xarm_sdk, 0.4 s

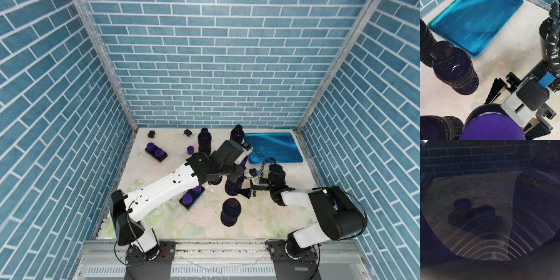R 256 -73 130, 14 98 -17, 99 -14 -1, 74. L 255 -58 285, 47 -55 -69, -77 -63 -2, 46. Camera -115 70 882, 65 -2 -76, -1 -100 2
right.set_servo_cartesian([256.5, -72.8, 129.8, -176.8, -80.4, 78.5])
right.set_gripper_position(666)
left.set_servo_cartesian([255.0, -57.9, 285.4, -178.2, -46.7, -51.9])
left.set_gripper_position(416)

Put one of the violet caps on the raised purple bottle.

right.set_servo_cartesian([257.9, -74.0, 130.7, -177.7, -80.5, 79.7])
right.set_gripper_position(305)
left.set_servo_cartesian([253.9, -57.5, 264.9, -179.7, -44.2, -50.9])
left.set_gripper_position(0)
